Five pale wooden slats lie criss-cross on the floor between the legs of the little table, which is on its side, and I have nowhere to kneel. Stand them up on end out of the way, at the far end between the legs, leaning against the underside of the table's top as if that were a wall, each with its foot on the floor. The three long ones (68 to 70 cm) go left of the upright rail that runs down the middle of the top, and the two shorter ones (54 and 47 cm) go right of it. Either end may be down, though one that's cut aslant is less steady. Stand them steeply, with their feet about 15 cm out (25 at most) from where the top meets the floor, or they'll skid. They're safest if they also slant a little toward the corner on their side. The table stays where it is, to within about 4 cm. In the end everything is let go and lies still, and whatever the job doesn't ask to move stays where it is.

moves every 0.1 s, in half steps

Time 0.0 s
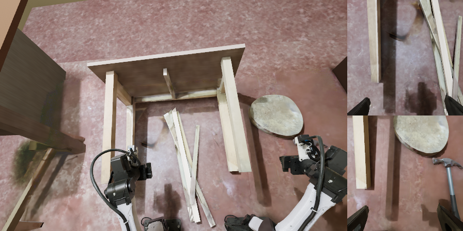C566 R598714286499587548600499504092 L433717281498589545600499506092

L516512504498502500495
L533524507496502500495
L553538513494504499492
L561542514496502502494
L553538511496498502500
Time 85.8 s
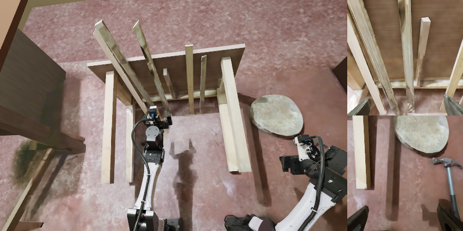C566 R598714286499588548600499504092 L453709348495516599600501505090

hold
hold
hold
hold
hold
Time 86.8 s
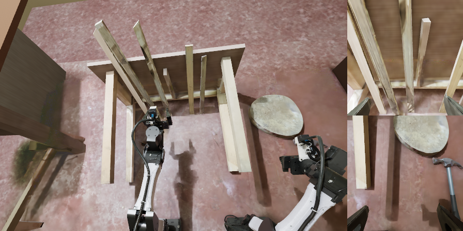C566 R598714286499588548600499504092 L453709348494516599600500506090

hold
hold
hold
hold
hold
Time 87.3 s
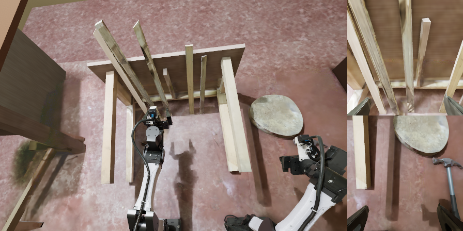C566 R598714286499588548600499504092 L453709348494516599600500506090

done
